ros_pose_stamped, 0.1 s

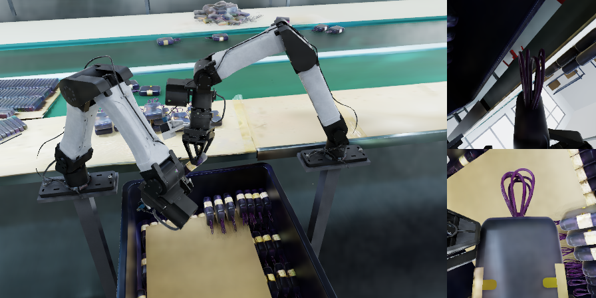R -14 46 73, -40 16 -90, 82 -37 -43, 60. L -53 94 49, 81 -40 -43, 59 53 61, 40. Camera -813 116 697, 79 -14 -60, -18 -98 0
right_pose: {position: {x: -0.0137, y: 0.0465, z: 0.0728}, orientation: {x: -0.819, y: -0.531, z: 0.126, w: 0.180}}
right_gripper: {position: 0.0603}
left_pose: {position: {x: -0.0529, y: 0.0939, z: 0.0491}, orientation: {x: 0.481, y: 0.697, z: 0.077, w: 0.527}}
left_gripper: {position: 0.0404}

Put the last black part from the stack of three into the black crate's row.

right_pose: {position: {x: -0.0245, y: 0.0527, z: 0.0839}, orientation: {x: -0.816, y: -0.527, z: 0.138, w: 0.191}}
right_gripper: {position: 0.0485}
left_pose: {position: {x: -0.0472, y: 0.0891, z: 0.0618}, orientation: {x: 0.485, y: 0.682, z: 0.073, w: 0.542}}
left_gripper: {position: 0.0396}
